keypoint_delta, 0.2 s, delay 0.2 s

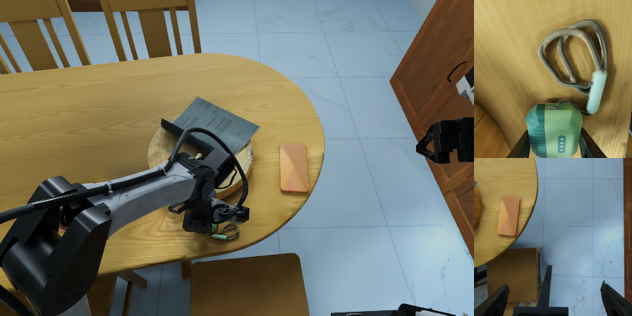R 368 393 283, -1 88 48, 100 0 3, 92. L -87 688 259, -1 100 0, -8 0 -100, 46. Camera 709, 0 83 55, 100 0 0

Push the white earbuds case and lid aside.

R500500500 L500481500500499505499499494
